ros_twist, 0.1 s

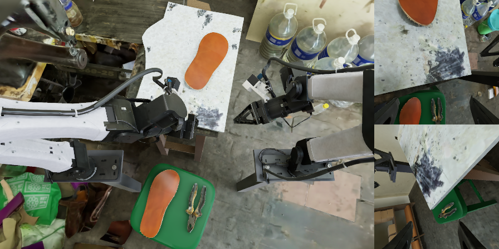R 143 -157 32, -9 81 -58, 36 -52 -78, 56. L 127 26 75, 38 -45 -81, -33 -88 34, 91. Camera -117 2 716, 34 1 -94, 0 -100 -1

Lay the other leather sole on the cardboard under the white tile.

right_twist: {linear: {x: 0.184, y: -0.050, z: -0.066}, angular: {x: 0.69, y: 0.36, z: -0.72}}
right_gripper: {position: 0.056}
left_twist: {linear: {x: 0.264, y: -0.089, z: -0.012}, angular: {x: 0.25, y: -0.66, z: -0.07}}
left_gripper: {position: 0.092}
